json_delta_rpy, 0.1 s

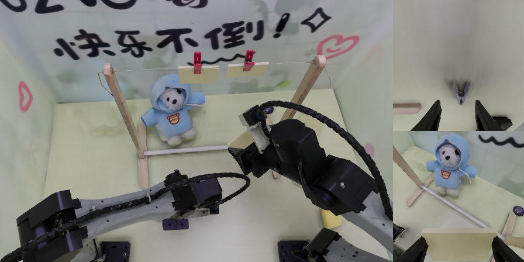R 242 -94 252, 59 49 -65, 61 -79 -4, 77. L 105 87 53, 1 15 -99, -100 -5 -2, 43. Camera -11 21 872, 41 0 -91, 0 -100 0

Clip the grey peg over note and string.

{"right": {"position": {"x": 0.1, "y": 0.4, "z": 0.1}, "grip": 0.77}, "left": {"grip": 0.45}}
